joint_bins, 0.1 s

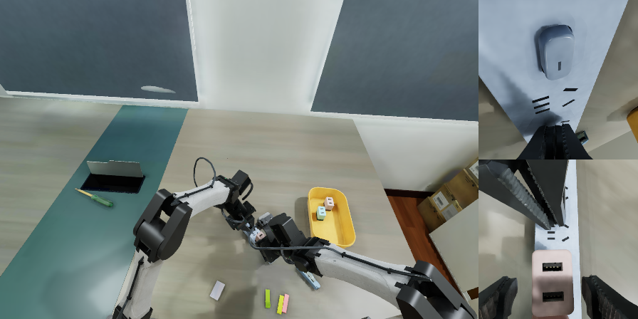R joints 46 87 45 -9 4 3, 273 -47 71, 48 40 -78, 65 -76 1, 44. L joints -32 124 92 -49 33 -71, 326 -4 42, -18 -53 -83, 61 -72 33, 0. Camera -80 39 838, 69 2 -73, 7 -100 3

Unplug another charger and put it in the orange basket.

128 127 128 128 128 128 140 128 128 128 128 128 128 0
